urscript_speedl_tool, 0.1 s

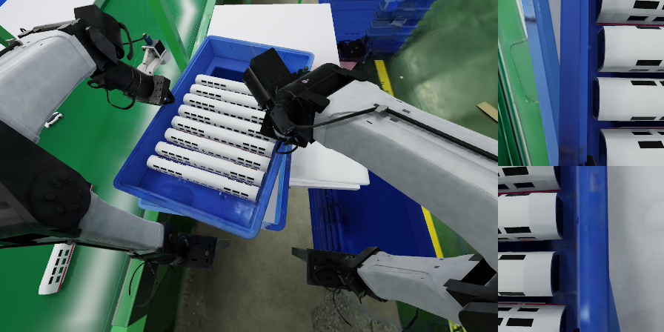R 70 399 256, 10 88 46, 94 7 -34, 3. L -248 397 371, 23 90 38, 94 -10 -33, 3. Camera 536, -5 93 37, 100 6 0

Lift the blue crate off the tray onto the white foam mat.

speedl(in_tool([0.075, 0.047, -0.094, 0.02, 0.00, 0.00]), a=5) # right
rq_move(255) # right
speedl(in_tool([0.060, 0.070, -0.102, 0.07, 0.03, -0.07]), a=5) # left
rq_move(255) # left
